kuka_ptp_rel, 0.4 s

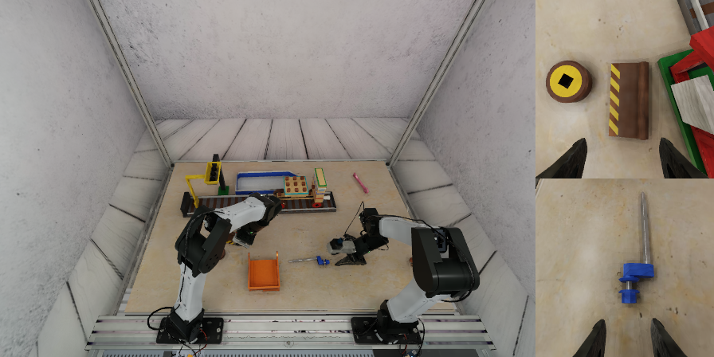R joints 2 95 45 -46 -41 -99, 221 -189 36, -10 65 -75, 99 13 -2, 39. L joints -37 116 82 -68 -28 -115, 305 172 51, 12 49 -86, 97 -26 -1, 66. Camera -125 54 880, 66 1 -75, 0 -100 -1

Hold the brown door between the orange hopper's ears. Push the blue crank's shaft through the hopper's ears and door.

R: PTP_REL {A1 1.66, A2 1.53, A3 -2.02, A4 5.25, A5 -0.24, A6 2.65}
R: GRIP(39.3)
L: PTP_REL {A1 1.03, A2 1.04, A3 -3.08, A4 4.67, A5 -0.21, A6 1.19}
L: GRIP(67.3)
